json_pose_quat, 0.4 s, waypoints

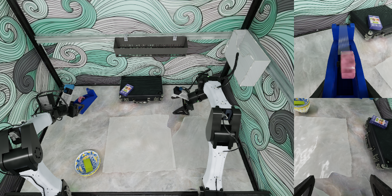R 422 -199 183, 6 80 -60, 100 -1 8, 92. L 462 337 140, 74 -39 -54, -43 -90 6, 52. Camera -131 -61 896, 65 1 -76, 0 -100 -1
{"right": {"position": [0.422, -0.199, 0.183], "rotation": [0.285, -0.624, -0.642, -0.343], "gripper": 0.092}, "left": {"position": [0.462, 0.337, 0.140], "rotation": [0.133, 0.860, -0.179, 0.459], "gripper": 0.052}}

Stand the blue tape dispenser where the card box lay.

{"right": {"position": [0.416, -0.211, 0.166], "rotation": [0.264, -0.644, -0.654, -0.298], "gripper": 0.093}, "left": {"position": [0.482, 0.402, 0.150], "rotation": [0.030, 0.837, -0.120, 0.534], "gripper": 0.012}}
